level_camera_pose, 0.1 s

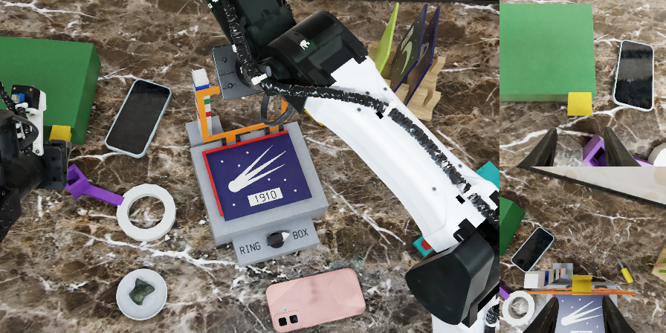R 15 613 420, -16 82 55, 96 -1 29, 44. L -288 760 360, 5 71 70, 100 0 -7, 47. Camera 850, 3 92 40, 100 -4 0
R504653355484582555596499529044 L428690340505571570600500493047

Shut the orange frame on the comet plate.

R504654355484581556596500529044 L428690340505571570600500493048
